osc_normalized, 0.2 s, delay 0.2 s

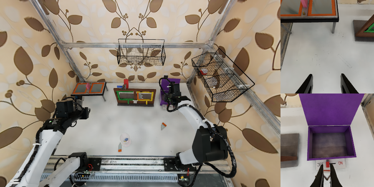R 430 -286 167, 70 -12 -71, -10 -99 7, 10. L 288 318 199, 71 0 -71, 0 -100 0, 45. Camera -55 -54 801, 63 0 -78, 0 -100 0

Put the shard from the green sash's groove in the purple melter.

[0.135, -0.114, -0.027, 0.045, 0.045, -0.007, 0.86, 0.000, 0.000, 0.000, 0.000, 0.000, 0.000, 0.06]
